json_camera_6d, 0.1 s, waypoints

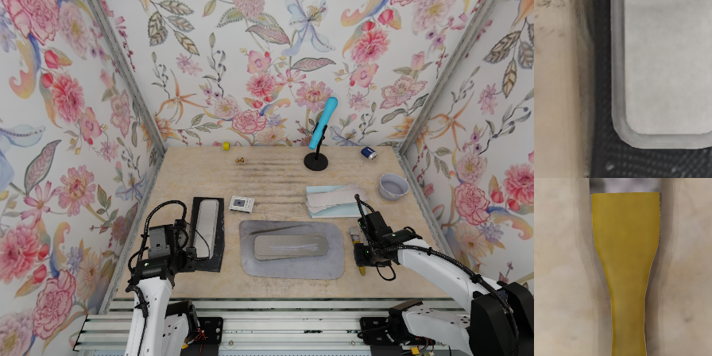R 323 269 843, 2 43 90, 100 2 -3, 38. L -254 247 796, -1 17 99, 100 -2 1, 39. Camera 863, -1 -64 -77
{"right": {"position": [0.323, 0.269, 0.843], "rotation": [0.034, -0.903, 0.428, 0.999, 0.023, -0.031], "gripper": 0.038}, "left": {"position": [-0.254, 0.247, 0.796], "rotation": [-0.019, -0.985, 0.171, 1.000, -0.017, 0.012], "gripper": 0.039}}

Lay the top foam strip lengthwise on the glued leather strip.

{"right": {"position": [0.319, 0.222, 0.830], "rotation": [-0.163, -0.893, 0.419, 0.986, -0.138, 0.091], "gripper": 0.039}, "left": {"position": [-0.255, 0.247, 0.796], "rotation": [-0.019, -0.986, 0.168, 1.000, -0.016, 0.018], "gripper": 0.038}}
